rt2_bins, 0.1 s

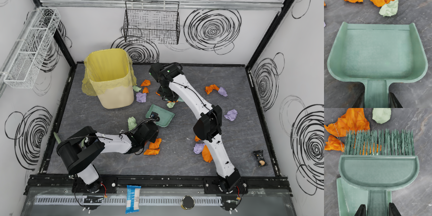R 399 -48 149, 24 -14 -96, -49 -87 1, 24. L 282 43 40, 70 -29 -65, -42 -91 -5, 26. Camera -156 12 986, 51 -2 -86, 0 -100 2

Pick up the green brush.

0 128 128 128 128 128 128 228 128 128 128 128 128 128 223
